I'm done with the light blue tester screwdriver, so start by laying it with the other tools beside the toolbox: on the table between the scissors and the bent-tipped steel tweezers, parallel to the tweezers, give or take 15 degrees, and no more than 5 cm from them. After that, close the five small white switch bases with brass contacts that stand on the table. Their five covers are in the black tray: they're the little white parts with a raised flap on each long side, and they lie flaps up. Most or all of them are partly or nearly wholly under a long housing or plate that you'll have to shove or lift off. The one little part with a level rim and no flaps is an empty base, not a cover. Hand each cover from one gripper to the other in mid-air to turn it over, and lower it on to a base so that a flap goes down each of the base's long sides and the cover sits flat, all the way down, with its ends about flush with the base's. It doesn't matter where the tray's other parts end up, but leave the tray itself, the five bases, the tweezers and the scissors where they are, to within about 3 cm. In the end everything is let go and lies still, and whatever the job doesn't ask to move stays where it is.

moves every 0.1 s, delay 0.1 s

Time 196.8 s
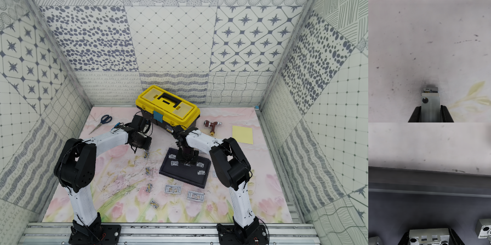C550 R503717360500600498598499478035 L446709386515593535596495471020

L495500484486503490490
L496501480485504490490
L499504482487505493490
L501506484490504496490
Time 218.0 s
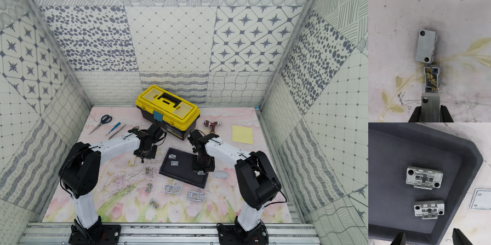C550 R520708346499600499600501496048 L448707368483595528597521489019

hold
hold
hold
hold
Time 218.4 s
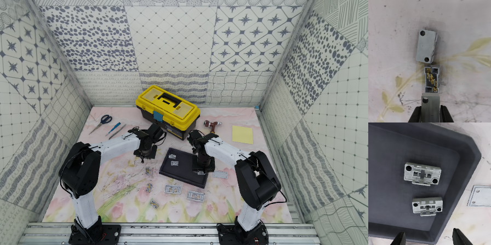C550 R520707346500600498600499496048 L448707368483595528597521489020

hold
R499500511501506500500 L500503506501499500490
R498501520501510500500 L499505511502498499490
R498502522500511500500 L499506513
R500504520499511500500 L498507513
R504504516499511500500 L497506511
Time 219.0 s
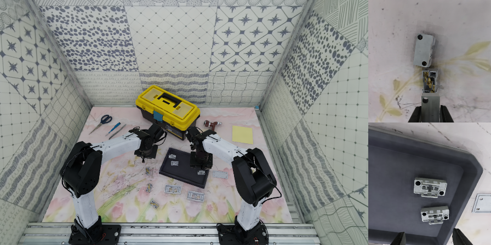C550 R518707351500600500600500490048 L449708370483594529597520489019

R504503514499511500500 L496506510
R504503512499509500500 L497506509
R504503511499508499500 L497506508501498500490
R504504510498508499500 L497505508
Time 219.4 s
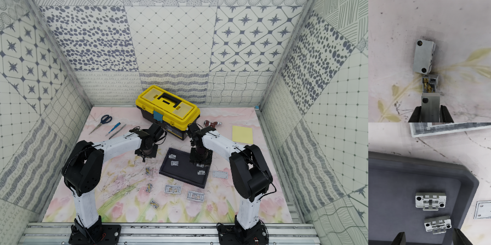C550 R518707355500600500598500482048 L449710371483594529597520489019

R504504506498506499500 L497505507
R505504503499504499500 L497506507
R506503501499503500500 L496507506
R506503501 L496508505
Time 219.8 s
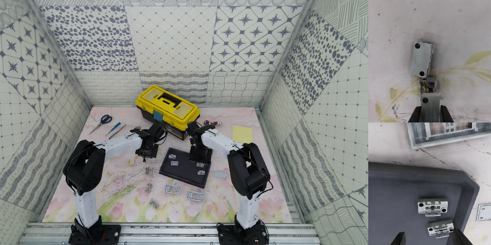C550 R517707357500600500598500478048 L450711372484594529597520490020

R506503501 L495507505
R505503500 L495506503
R504503500 L495506502
R502503499 L494506502
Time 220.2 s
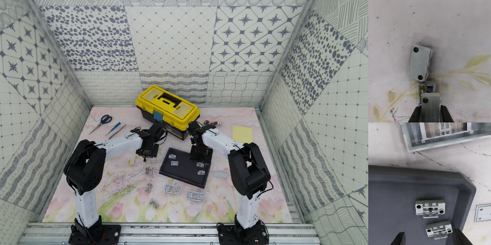C550 R519707358500600500597500477048 L450711373484594530598520490020

R501503498 L494506502
R501503498 L495505501
R501503498 L497504500
R500502499 L498502499
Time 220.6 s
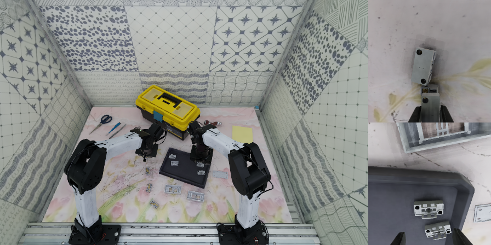C550 R519707358500600499597500476048 L449712373484594530598520491020

L499502499
L499502498
L499501498
hold
hold
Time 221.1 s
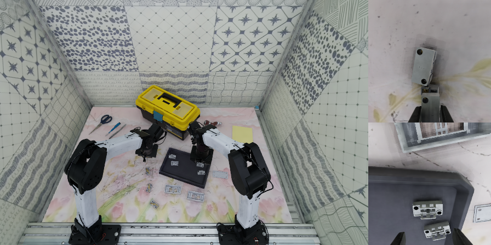C550 R519708358500600499597500476048 L449712373483594530598520491020

hold
R499511503 L499501500
R498519506499501500500 L499502500
R498521506 L499502500
R499516504 L499502500
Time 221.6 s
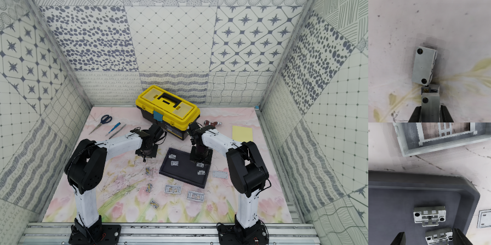C550 R519711358500600498597499476048 L448713373483594529597520491020

R500509502 L499503501
R500505502 L499503501
R500505501 L500503501
R500506501 L499503501
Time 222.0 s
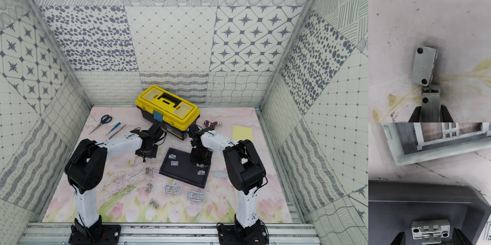C550 R519715359500600498597499475048 L448714373483594529597520491020

R500507500 L498503502
R500505500 L498503502
R500503500 L498503502
L501503503502501495490
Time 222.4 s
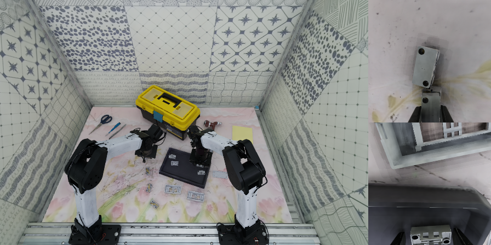C550 R519717358500600498597499475048 L448714373483594529598520492020

L503503504504501491490
L503504504505502487490
L503505503505502485490
L503506503505502484490
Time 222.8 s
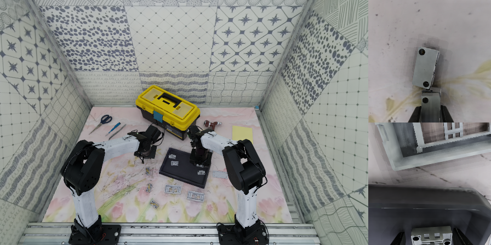C550 R519717359500600498597500475048 L448715373489594533599515492020

L502506502506501484490
L501507501504501488490
L500507500502501492490
L500507500500501495490
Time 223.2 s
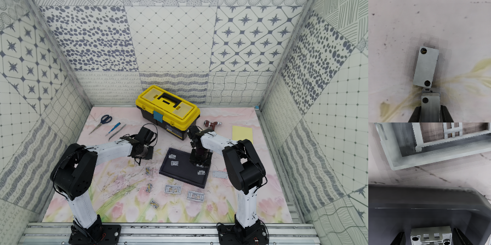C550 R519717358500600498597500475048 L447715373501593538600502492020

L500507500500501497490
L500507500
L500507500
L500507500
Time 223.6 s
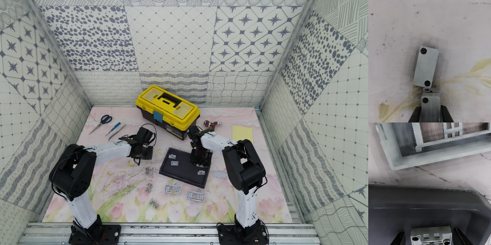C550 R519717358500600498597500475048 L447715373503592538600500492020

L500507500
L500507500
L500507500
L500507500
L500507500
L500507500
L500507500
L500507500
R500499500500500500481 L500507500499501498525
R500500500500500500481 L500507500499501498525
R500499500500500500490 L500506500499501498518
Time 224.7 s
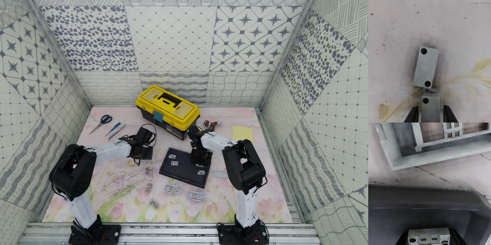C550 R519717358500600498597500475037 L447716373502593538600501492035

R500499500500500500494 L504499501
R500500500500500500494 L507495503502502498500
R500500500500500500494 L505494502
R498481500502497502504 L507478500501501495500
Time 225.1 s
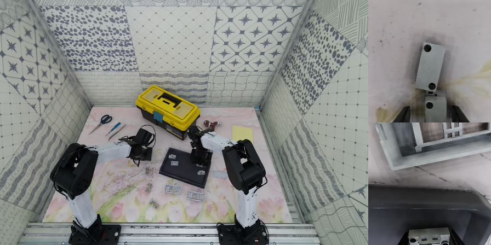C550 R519717358500600498597500475035 L446718373503593537600500491044

R496462500505495504500 L508461499501500491500
R491460501510490508500 L513457497501499484500
R486461503515485512500 L517458497502498478500
R483472503518482514500 L518468495501498475500
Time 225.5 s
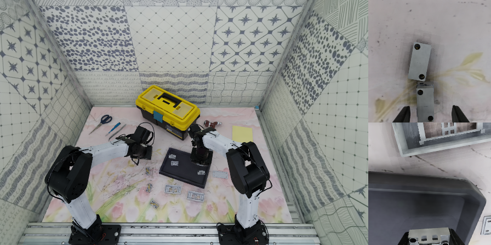C550 R518709358495600505598506480035 L450709372515592537599488490044

R482483502518481515500 L519478491499498474500
R479486505519480515500 L521482489498498473500
R475482509521479517500 L523479492499498471500
R472478512523479518500 L524475495501498470500
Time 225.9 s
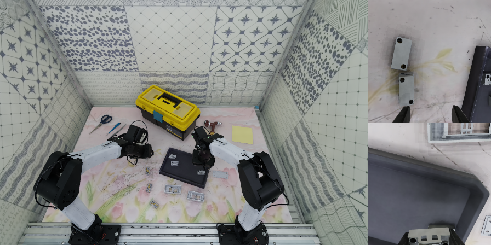C550 R517708356485598514599516494035 L453706369532588535595468492044

R471477512523478518500 L524473496502498470500
R471476512523478518500 L525472496502498469500
R472476512524478519500 L525471496502498469500
R472475511524478519500 L525470497502498469500
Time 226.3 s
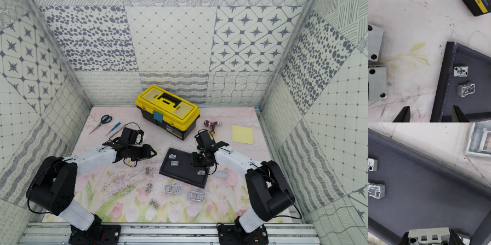C550 R511705355466590526594530519035 L459702366556576534581442496044

R472473511525479519500 L525468498502499469500
R472470512525479520500 L524466499503499469500
R473469512526479520500 L523465499503499469500
R473468511526479520500 L523464498504499469500
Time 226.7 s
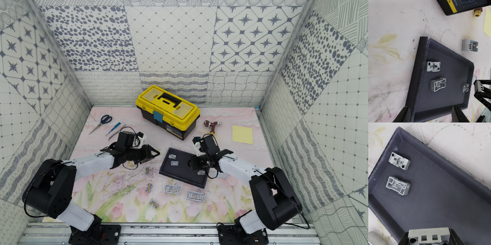C550 R506703355448579532583538539035 L465699363573560533563423500044

R473467510526478520500 L523463499504499468500
R472466509527478520500 L523462499504499468500
R473465508527478521500 L523460499505499468500
R473466507527478521500 L523462498504499468500
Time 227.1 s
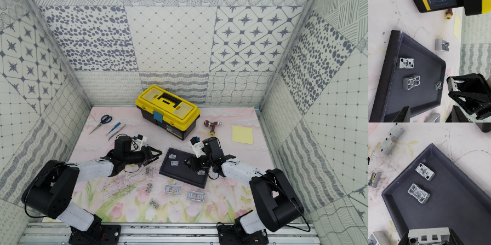C550 R501700356432565534569542559035 L470693362585538536540408502044

R474467506527478520500 L524466496503500469500
R475469505527478520500 L523465495504501469500
R476471502526478519500 L522462495505500468500
R477470501526478520500 L515464497506500475500
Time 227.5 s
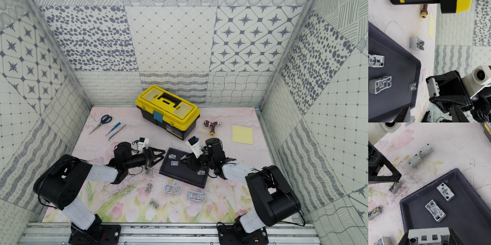C550 R497697357419549532553539575035 L475690360591519537519402505044

R478469500527478520500 L509468499506500483500
R479469499527478520500 L503471501506500489500
R480469497527478520500 L502480501504500493500
R485472497522483515500 L502487500503500496500
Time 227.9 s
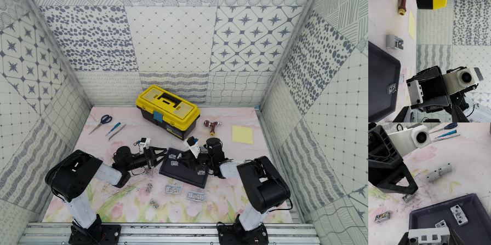C550 R491693358407529522530531590035 L478684360593504538503400502044

R487471498522485514500 L502491499502500497500
R488471499521486514500 L502493499
R488474500521486514500 L501496499
R488475501520487514500 L501498500
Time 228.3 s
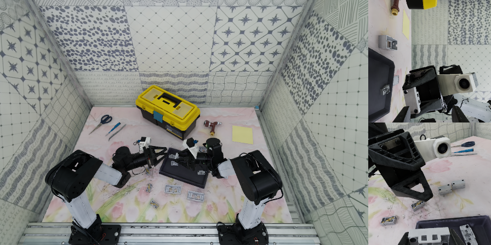C550 R488691356402517513516522596035 L478682359593501537500400501044

R489473501520487514500
R489472501520487513500
R491475500518489512500
R493479499514492509500
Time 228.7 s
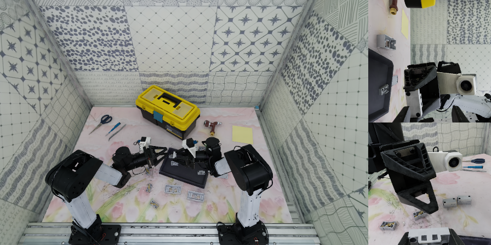C550 R485688357400506504505511599035 L478682359593500537500400501044

R496483498510494506500
R497485499508496504500
R497487500507497503500
R497488501507498503500
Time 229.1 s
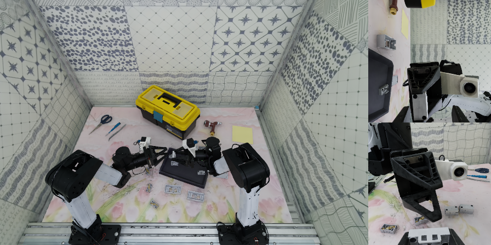C550 R485687356400504501502507600035 L478682359593500537500400501044

R497490501506498503500
R498493500504499502500
R499497500
hold
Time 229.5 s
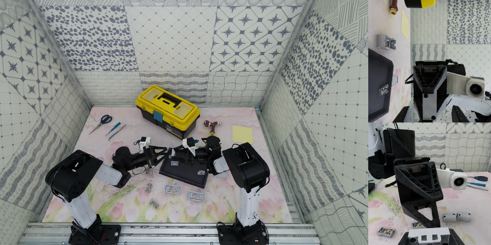C550 R484683357400501500500501600035 L478682359593500537500400501044

hold
hold
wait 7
L505499500
L509500499
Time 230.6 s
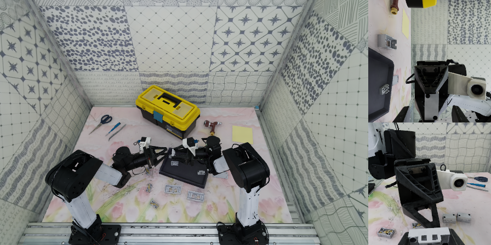C550 R484683357400501500500501600035 L478682359593501537500400501044

L512500499
L510501501
L508503503
L505504503
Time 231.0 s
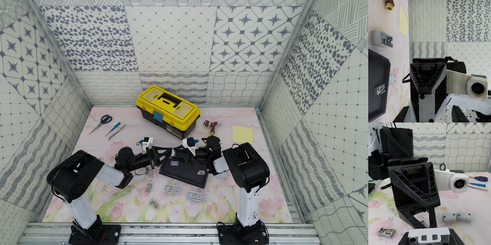C550 R484683357400501500500501600035 L482681358593500536500400500044

L505506501
L506507500
L506507499
L504507500
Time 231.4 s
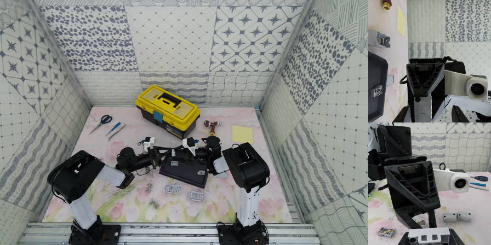C550 R484684357400501500500502600035 L484680357593499536500400499044

L501507502
L500507503
L500507502
L500507502
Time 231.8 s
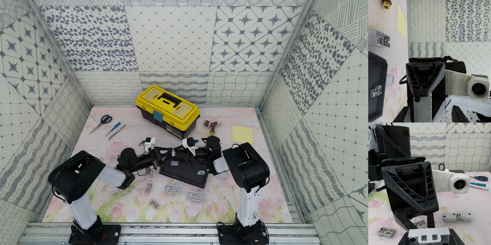C550 R484684357400501500500502600035 L484681357593500537500400500044

L500506501
L500503501
hold
hold
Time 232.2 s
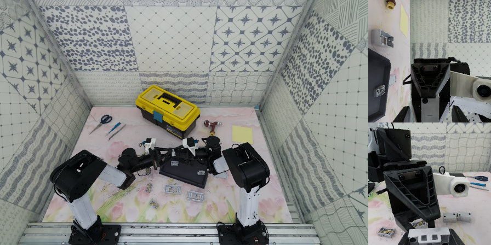C550 R484684357400501500500502600035 L485682358593501537501400501044

hold
L499500500500500500467
L499500500500500500467
L499500500500500500483
L500499500501500500492
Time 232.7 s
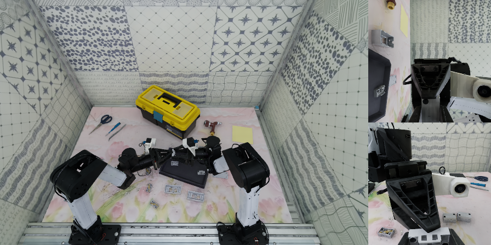C550 R484684357400501500500502600035 L485682358593501537501400501019

L500499499501500500492
L500499499500501500492
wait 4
R500500500500500500514
R500500500500500500514
R500500500500500500509
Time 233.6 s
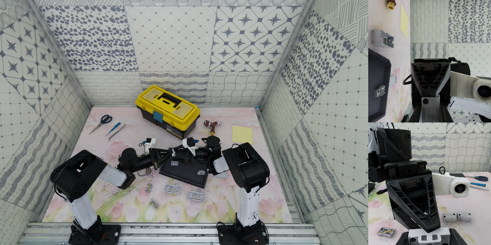C550 R484684357400501500500502600044 L485682358593501537501400501019

hold
hold
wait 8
R514503500497503496500 L490502499499499506490
R528505500493507493500 L479505497498498512490
